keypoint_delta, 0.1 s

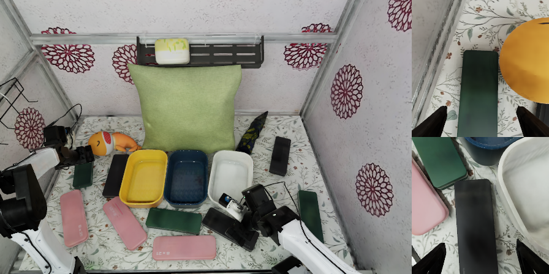R 99 801 292, -39 88 28, 55 -2 83, 86. L -517 804 555, -15 84 52, 96 0 28, 86. Camera 878, 0 77 64, 100 0 0

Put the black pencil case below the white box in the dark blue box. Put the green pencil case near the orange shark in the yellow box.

R499507502503501486493505492 L492503507506510483505509487
